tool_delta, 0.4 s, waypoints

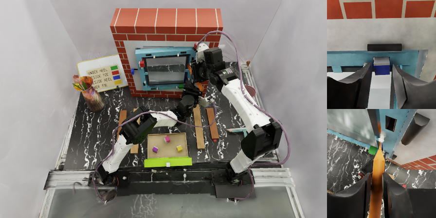R 126 675 600, -36 57 74, 91 4 42, 19. L 111 792 644, 33 1 94, 0 100 0, 32. Camera 964, -3 85 52, 100 4 0

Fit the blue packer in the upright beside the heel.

R491487485487499509481 L508502465498500497501
